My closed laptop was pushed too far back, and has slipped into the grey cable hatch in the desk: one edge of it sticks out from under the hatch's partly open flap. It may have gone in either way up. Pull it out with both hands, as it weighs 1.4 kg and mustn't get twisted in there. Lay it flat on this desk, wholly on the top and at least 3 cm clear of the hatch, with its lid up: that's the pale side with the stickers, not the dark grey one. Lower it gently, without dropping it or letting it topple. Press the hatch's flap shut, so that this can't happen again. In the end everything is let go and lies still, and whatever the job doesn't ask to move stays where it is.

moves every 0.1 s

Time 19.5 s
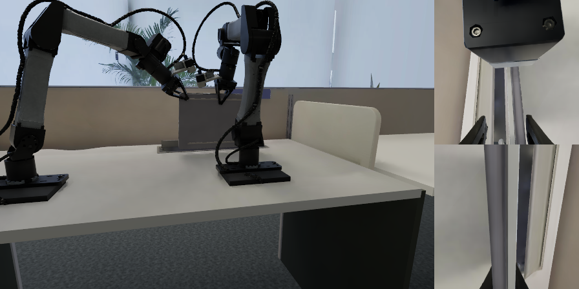C512 R504515501478595521477474594015 L472508493566566537519533408042

R498498483495505498490 L440480477495488498508
R493497482496506498490 L423478476493481497508
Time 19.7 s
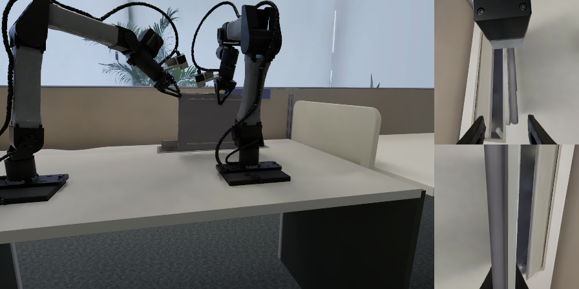C512 R503515500478596520477476594015 L464505489564566539523532408047

R483497482497507496490 L411482479490473497507
R477498483499508494490 L410486480488469497500
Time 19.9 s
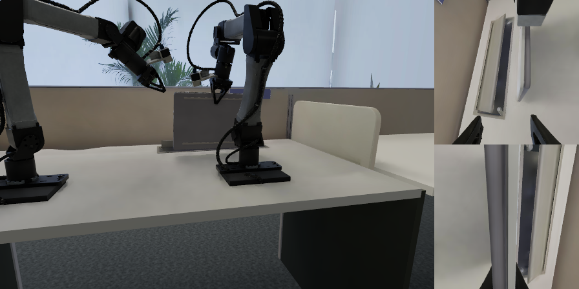C512 R498514497478596519476476594015 L450500487560565546536530411051

R468499481500509492490 L411494479486466497500
R463499481501511491490 L410501478484464498500
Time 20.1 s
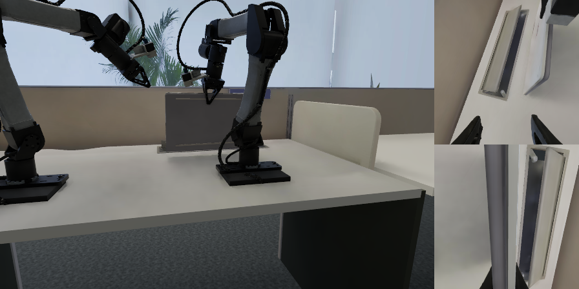C512 R491514492479596518473477594015 L436497484554566553550525417052

R460498483501512491490 L409504477482462498500
R459499486501513490490 L410505476482462497500
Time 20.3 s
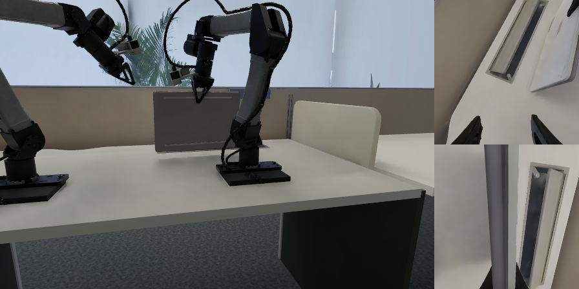C512 R481513487479596517472478593015 L422495482544568558565520427052

R459501489501513489490 L411506475482461497500
R459502490503513488490 L413508474481461496500
